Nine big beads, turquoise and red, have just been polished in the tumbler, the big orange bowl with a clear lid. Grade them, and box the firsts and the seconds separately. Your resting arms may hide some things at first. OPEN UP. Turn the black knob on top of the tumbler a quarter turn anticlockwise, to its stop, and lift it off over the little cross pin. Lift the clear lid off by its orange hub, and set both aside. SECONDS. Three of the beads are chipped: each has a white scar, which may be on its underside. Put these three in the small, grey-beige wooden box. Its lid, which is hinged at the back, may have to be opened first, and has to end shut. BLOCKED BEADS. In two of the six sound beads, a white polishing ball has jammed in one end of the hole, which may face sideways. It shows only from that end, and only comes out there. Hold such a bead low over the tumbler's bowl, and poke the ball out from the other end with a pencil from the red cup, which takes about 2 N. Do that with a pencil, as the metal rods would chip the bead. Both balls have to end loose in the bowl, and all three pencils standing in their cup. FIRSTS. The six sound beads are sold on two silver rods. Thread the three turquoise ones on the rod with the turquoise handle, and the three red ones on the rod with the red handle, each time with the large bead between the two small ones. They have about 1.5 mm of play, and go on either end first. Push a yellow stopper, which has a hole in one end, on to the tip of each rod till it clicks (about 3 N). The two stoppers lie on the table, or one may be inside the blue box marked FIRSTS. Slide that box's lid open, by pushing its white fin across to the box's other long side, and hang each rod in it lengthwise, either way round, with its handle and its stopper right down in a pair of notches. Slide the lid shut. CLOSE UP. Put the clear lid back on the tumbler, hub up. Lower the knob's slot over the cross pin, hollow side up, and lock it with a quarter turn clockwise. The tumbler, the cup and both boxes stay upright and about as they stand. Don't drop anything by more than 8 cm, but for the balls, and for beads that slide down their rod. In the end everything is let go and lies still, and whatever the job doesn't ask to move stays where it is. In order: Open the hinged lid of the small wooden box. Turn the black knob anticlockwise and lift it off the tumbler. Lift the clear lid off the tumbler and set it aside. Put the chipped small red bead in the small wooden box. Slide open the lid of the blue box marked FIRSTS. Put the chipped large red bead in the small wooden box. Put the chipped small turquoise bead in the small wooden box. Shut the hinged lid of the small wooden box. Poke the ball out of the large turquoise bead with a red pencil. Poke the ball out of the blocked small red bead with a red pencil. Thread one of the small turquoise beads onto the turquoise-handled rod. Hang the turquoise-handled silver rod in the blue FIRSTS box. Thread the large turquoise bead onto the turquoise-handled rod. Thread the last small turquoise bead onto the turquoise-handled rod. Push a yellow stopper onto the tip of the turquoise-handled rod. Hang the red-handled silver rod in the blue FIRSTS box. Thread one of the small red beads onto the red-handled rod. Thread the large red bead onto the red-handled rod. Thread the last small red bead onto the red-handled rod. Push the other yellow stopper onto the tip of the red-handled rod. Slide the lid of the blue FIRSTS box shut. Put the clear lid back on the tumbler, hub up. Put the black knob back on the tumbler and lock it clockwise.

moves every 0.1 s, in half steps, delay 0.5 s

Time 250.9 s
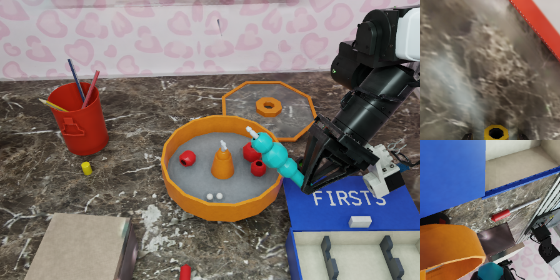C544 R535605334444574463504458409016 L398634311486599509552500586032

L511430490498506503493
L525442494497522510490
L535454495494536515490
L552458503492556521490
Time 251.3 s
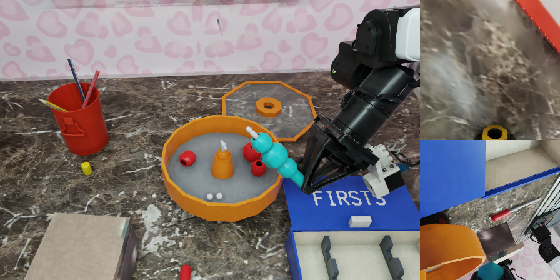C544 R535605334444574463504458409016 L399633311486599507552501586015

L558454508491568527490
L563450516493574531490
L562448518494576534490
L559448518496576535490
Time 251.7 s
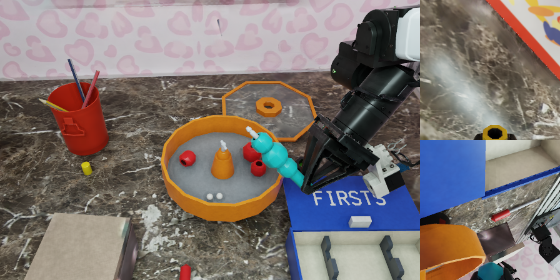C544 R535605334444574463504458409016 L401623312485598511557500582015

L558448520497576537490
L557448522498574538490
L558448524500574539490
L558448527499574541490
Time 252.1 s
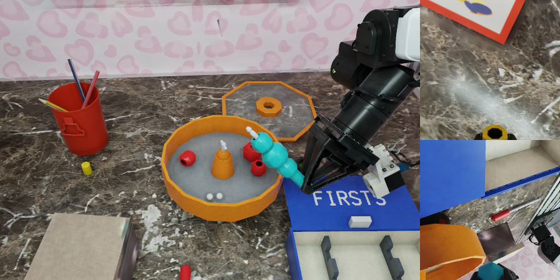C544 R535605334444574463504458409016 L413617316480597516582508556015

L560452528499576541490
L561454531500576544490
L561456531501576545490
L564454533502576548490
